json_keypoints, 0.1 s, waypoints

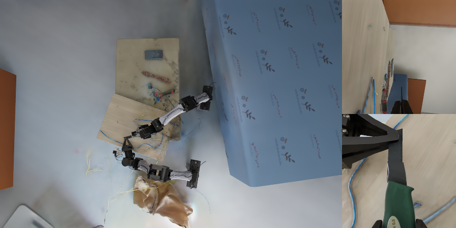R 467 83 96, 61 27 -74, 43 -90 2, 36. L 563 145 86, 42 -90 -8, 8 -5 100, 3. Camera 227 90 1496, 2 -14 -99, -98 -19 0
{"right": {"points": [392.9, 50.5, 184.8, 454.6, 108.9, 95.5, 478.7, 58.0, 96.6]}, "left": {"points": [512.3, 253.3, 95.3, 563.7, 144.2, 97.2, 561.9, 145.4, 74.4]}}

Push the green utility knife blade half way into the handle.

{"right": {"points": [403.2, 52.1, 201.4, 479.6, 96.4, 119.5, 487.5, 78.0, 119.4]}, "left": {"points": [488.4, 236.2, 111.6, 532.4, 124.1, 113.8, 531.6, 125.2, 93.8]}}
